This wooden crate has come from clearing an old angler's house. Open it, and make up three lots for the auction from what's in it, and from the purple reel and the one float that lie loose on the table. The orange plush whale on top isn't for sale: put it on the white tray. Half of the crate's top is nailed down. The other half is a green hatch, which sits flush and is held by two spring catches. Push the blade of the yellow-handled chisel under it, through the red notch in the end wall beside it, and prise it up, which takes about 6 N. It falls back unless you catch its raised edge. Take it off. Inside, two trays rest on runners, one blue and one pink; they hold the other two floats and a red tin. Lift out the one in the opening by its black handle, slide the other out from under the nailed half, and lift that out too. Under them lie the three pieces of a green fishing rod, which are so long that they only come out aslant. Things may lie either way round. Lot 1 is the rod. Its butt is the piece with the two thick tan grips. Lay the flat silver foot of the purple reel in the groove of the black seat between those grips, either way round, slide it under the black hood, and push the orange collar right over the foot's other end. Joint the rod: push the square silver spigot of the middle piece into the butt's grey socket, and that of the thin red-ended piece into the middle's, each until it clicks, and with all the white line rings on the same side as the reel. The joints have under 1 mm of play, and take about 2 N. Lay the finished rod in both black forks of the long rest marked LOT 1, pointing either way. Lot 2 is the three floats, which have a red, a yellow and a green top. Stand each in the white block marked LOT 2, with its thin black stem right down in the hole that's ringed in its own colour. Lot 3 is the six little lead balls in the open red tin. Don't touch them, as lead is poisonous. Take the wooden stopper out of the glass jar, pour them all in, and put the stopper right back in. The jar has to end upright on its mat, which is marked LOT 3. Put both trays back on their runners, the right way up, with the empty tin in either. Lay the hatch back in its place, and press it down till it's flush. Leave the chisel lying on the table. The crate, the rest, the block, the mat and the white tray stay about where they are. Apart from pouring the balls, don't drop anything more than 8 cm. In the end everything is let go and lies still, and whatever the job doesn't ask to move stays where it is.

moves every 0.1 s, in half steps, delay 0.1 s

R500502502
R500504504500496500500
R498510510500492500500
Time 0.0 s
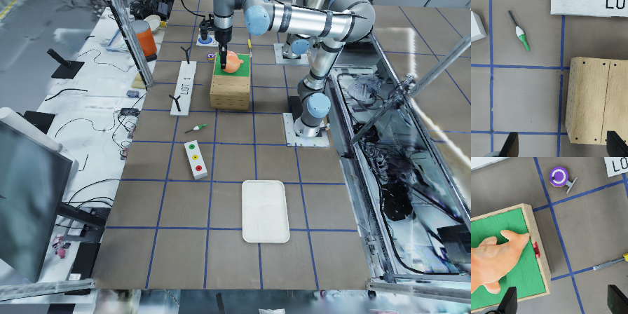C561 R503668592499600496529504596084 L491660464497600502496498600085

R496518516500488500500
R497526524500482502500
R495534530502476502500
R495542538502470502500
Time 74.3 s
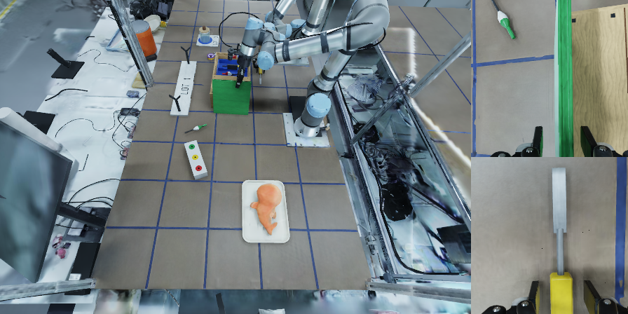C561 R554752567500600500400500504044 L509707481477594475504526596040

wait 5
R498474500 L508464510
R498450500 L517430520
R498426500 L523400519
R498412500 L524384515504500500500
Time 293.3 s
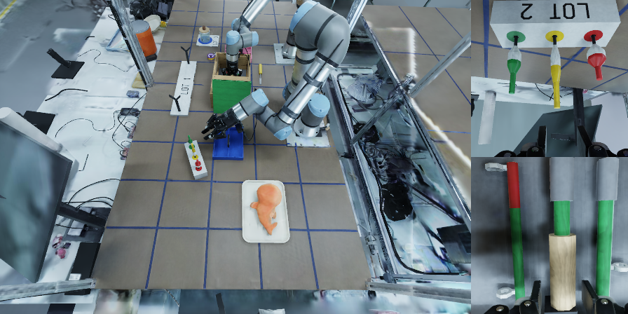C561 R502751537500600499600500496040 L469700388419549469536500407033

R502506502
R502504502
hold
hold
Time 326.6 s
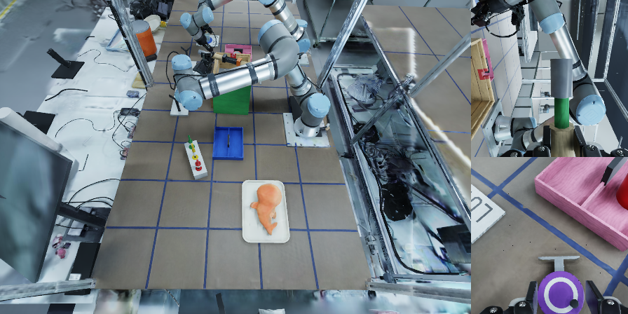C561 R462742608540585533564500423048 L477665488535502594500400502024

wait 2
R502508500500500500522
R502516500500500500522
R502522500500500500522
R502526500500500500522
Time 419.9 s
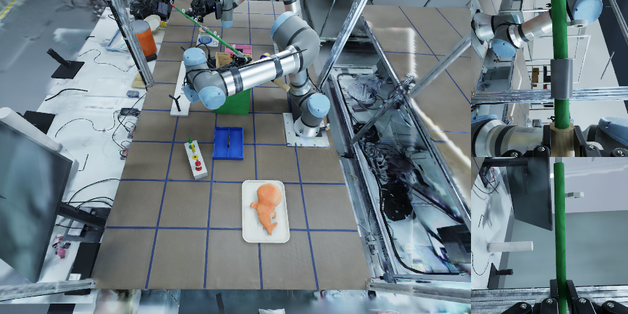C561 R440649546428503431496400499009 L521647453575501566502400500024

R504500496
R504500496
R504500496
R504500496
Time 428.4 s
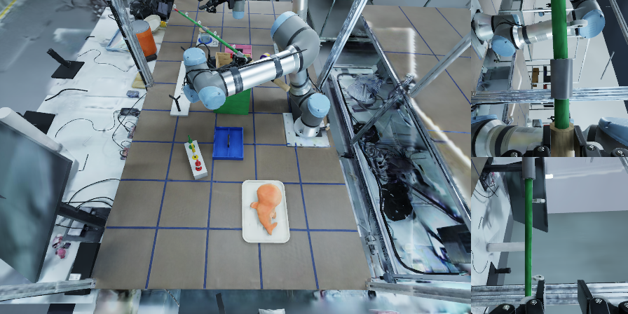C561 R457640554427504432496400498032 L521647453575501566502400500024

R468566561532520491500
R466586575540522489500
R468604587548522485500
R477624599554522481500
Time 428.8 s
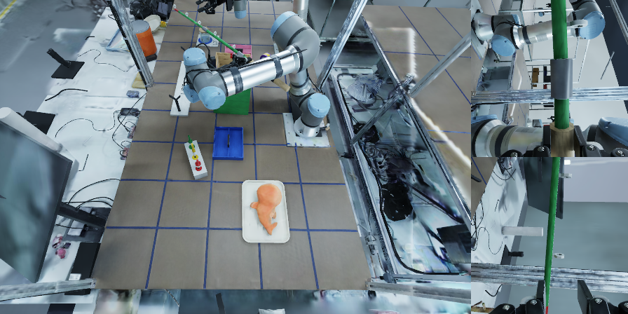C561 R453647561422514439492401486032 L521647453575501566502400500024

R487642608561520476500
R501660616567516470500
R519674624573510466500
R541688627577504460500
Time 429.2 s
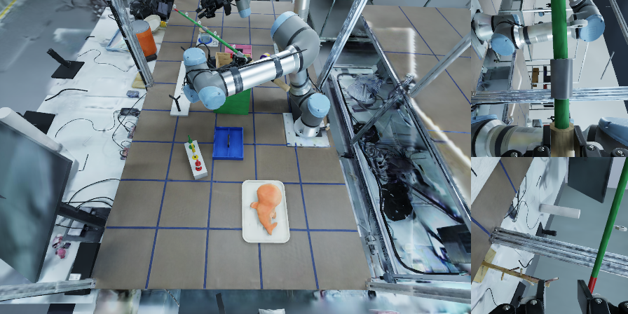C561 R451663573420535452482409464032 L521647453575501566502400500024

R565696628579496456500
R589700628581488452500
R613700625579480446500
R635694620576472442500
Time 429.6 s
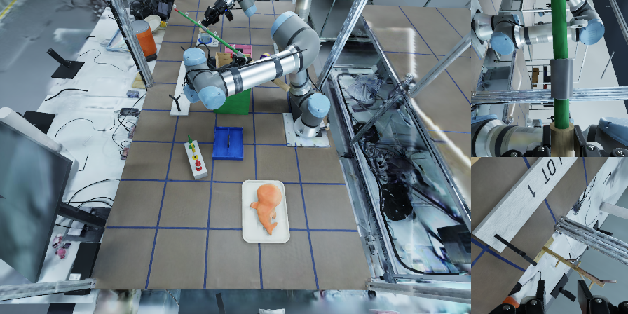C561 R457686589428562468467430437032 L521647453575501566502400500024

R653686614570464440500
R669674606564458438500
R681660595558454436500
R686642585550452437500
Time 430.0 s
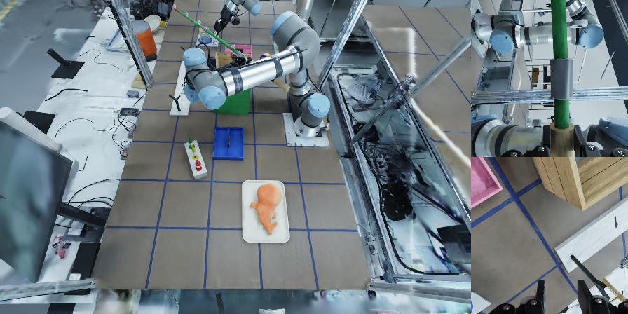C561 R474709603449584483464461415032 L521647453575501566502400500024

R686624575544450439500
R682606565536450441500
R670588556529452445500
R653572546523456449500
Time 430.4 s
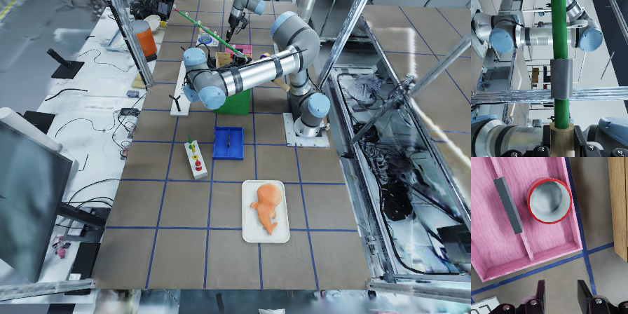C561 R496725612475597493476487404032 L521647453575501566502400500024

R633556536517462458500
R607542529511468466500
R579528520507478476500
R550518513504486484500
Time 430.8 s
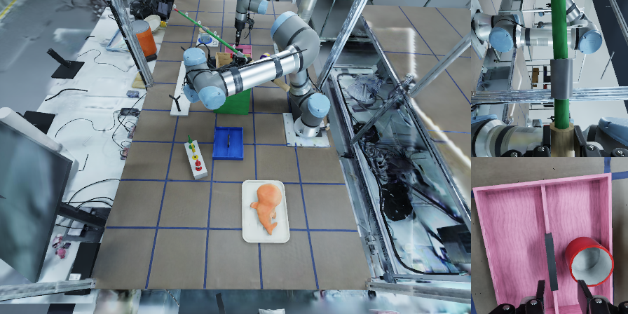C561 R512732617494600499491498400032 L521647453575501566502400500024

R530510507502492490500
R516504504502496494500
R508502502
R504500502
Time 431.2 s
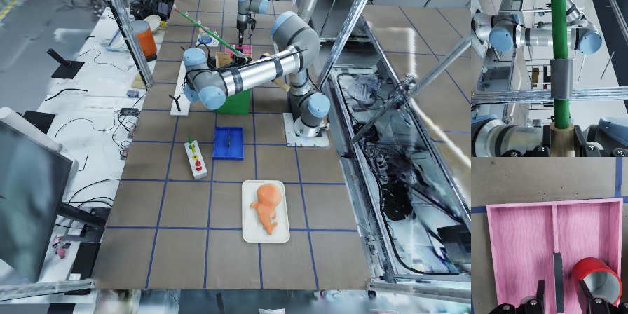C561 R517734618499600500495500400032 L521647453575501566502400500024

hold
hold
hold
hold
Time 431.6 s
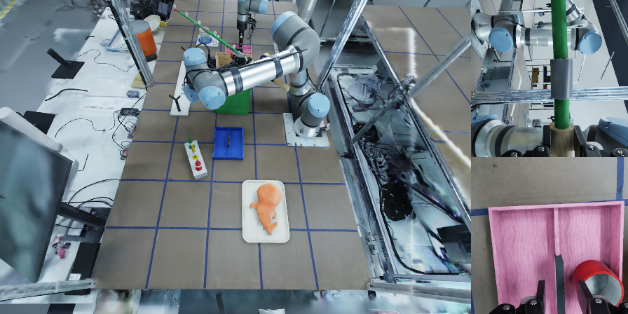C561 R518734618500600500495500400032 L521647453575501566502400500024

hold
L500504502498502504490
L500518506492508514490
L500538510485518528490
L494560514475528547490
L482576514466538565490
L462586515458544579490
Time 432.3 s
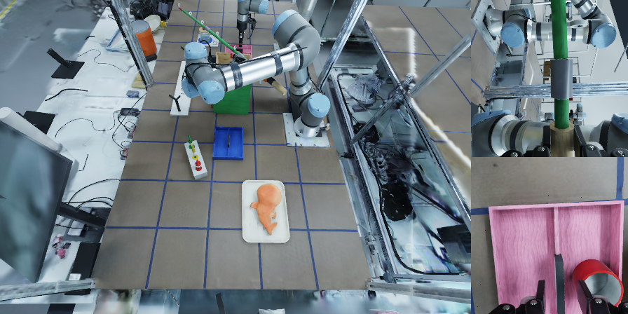C561 R518734618500600500496500400032 L521651454578512561512401505024

L436584514452550591490
L410570514449550599490
L388548517449548603490
L374524519453544601490
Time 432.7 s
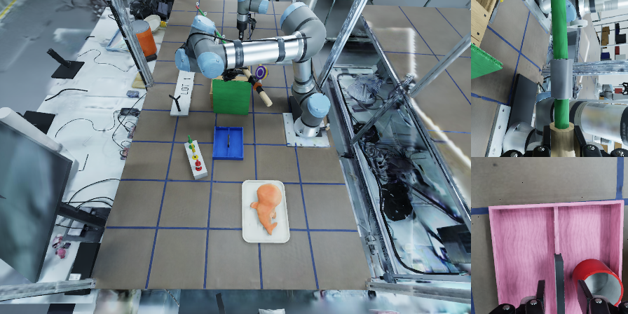C561 R517734618500600500495500400032 L515662456577550539548414517024

L373500523458538593490
L385484523466532579490
L411478520476524559490
L440480514485516538490
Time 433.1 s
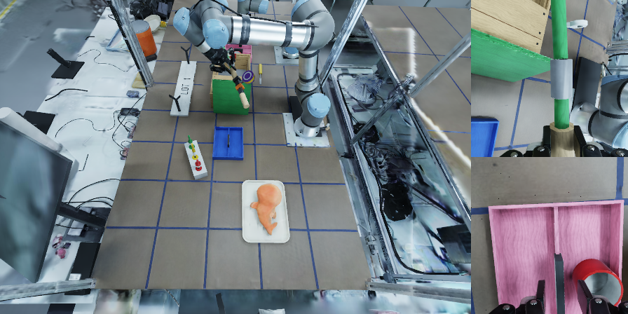C561 R517734618500600500495500400032 L501664458556582516579442519024

L464486509491508524490
L482490504496504512490
L490494502498502506490
L496496500
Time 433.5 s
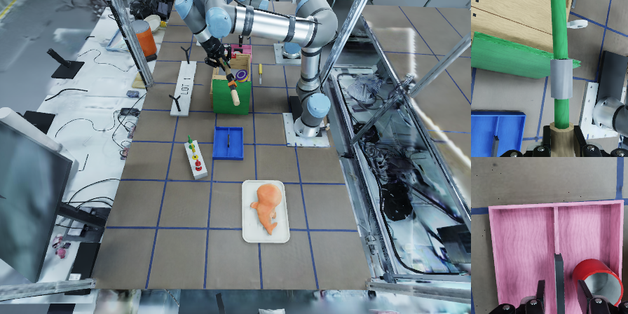C561 R517734618500600500495500400032 L495662460546588509587453517024

L498496500
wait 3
L496502500500500502490
L486512502498500504490
L468524505496502508490
L448540509494504514490
